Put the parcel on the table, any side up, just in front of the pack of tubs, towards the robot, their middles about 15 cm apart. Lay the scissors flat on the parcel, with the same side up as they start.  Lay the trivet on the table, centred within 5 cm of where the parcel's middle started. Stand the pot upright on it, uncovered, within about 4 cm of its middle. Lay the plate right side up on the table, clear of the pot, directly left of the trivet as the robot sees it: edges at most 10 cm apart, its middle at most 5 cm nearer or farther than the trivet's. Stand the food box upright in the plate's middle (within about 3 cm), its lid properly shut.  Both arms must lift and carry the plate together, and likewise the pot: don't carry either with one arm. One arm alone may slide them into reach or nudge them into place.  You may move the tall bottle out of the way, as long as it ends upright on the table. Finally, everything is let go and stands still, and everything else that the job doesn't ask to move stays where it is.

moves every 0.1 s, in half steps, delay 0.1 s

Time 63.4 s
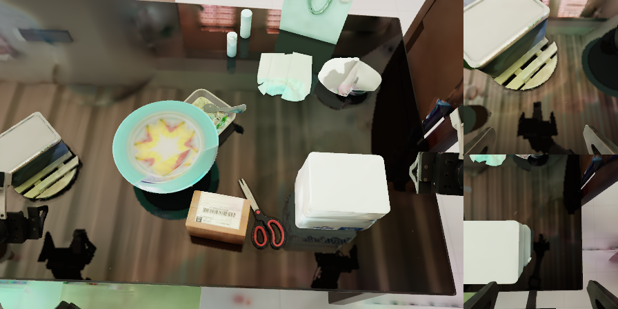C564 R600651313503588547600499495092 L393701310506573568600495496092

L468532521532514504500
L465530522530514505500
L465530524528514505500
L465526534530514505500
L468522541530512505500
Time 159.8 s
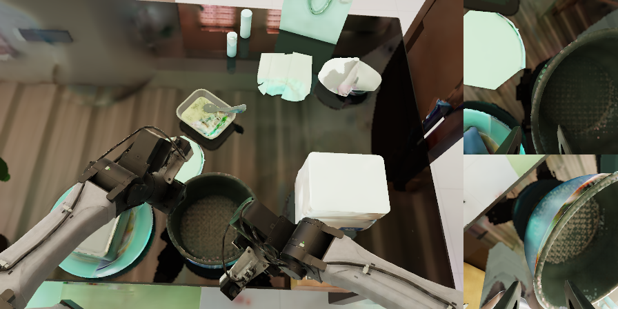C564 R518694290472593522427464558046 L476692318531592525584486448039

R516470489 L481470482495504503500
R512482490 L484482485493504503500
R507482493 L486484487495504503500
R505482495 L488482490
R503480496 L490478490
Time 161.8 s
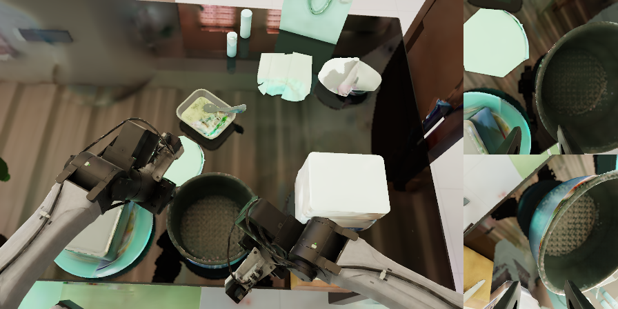C564 R520691288473594521427466559046 L473686315530593523583486447039

hold
hold
hold
hold
hold
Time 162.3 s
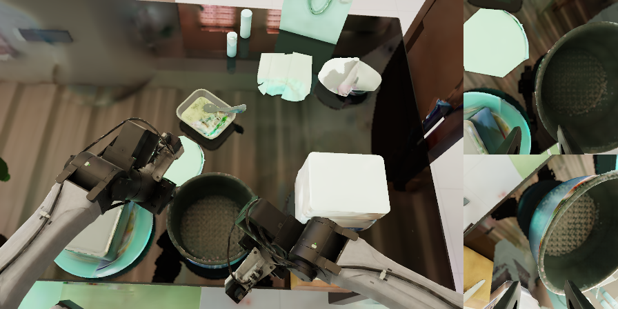C564 R520691288473594521427466559046 L473686315530593523583486447039

hold
hold
hold
hold
hold
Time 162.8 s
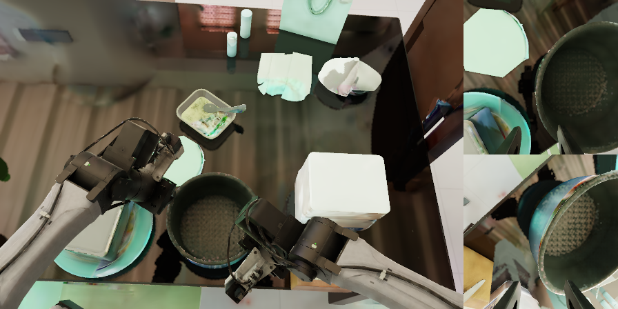C564 R520691288473594521427466559046 L473686315530593523583486447039

done
